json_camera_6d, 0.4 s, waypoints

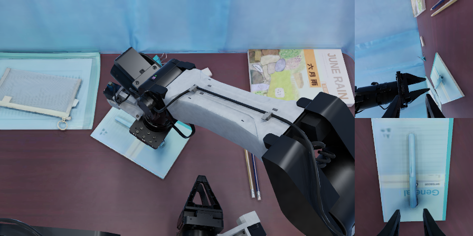R -54 27 693, -18 31 93, 52 -77 35, 33. L 42 128 595, 6 -81 58, -15 57 81, 36. Camera 706, -4 -43 -90
{"right": {"position": [-0.054, 0.027, 0.693], "rotation": [-0.832, -0.554, 0.022, 0.525, -0.774, 0.355], "gripper": 0.033}, "left": {"position": [0.042, 0.128, 0.595], "rotation": [0.987, 0.137, 0.085, -0.148, 0.567, 0.811], "gripper": 0.036}}

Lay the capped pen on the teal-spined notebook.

{"right": {"position": [-0.055, 0.016, 0.673], "rotation": [-0.825, -0.565, -0.018, 0.524, -0.776, 0.350], "gripper": 0.034}, "left": {"position": [0.042, 0.128, 0.595], "rotation": [0.987, 0.137, 0.085, -0.148, 0.567, 0.810], "gripper": 0.036}}
